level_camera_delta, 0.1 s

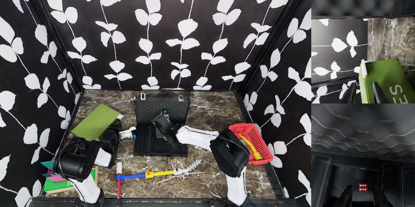R 58 830 497, -7 77 63, 100 1 10, 30. L -200 790 511, 1 21 98, -1 98 -21, 26. Camera 893, 1 77 64, 100 -1 0

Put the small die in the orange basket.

R496520503501497501499 L500500500500500500501
